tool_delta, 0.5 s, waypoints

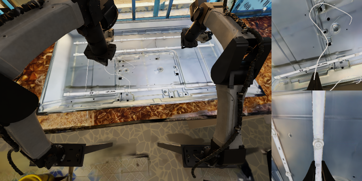R 271 523 494, -1 97 24, 9 24 -97, 13. L -126 412 294, 0 100 1, 97 0 -22, 0. Camera 552, 0 92 38, 100 0 0

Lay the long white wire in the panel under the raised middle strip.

R498488478505499500487 L507502573501497502499
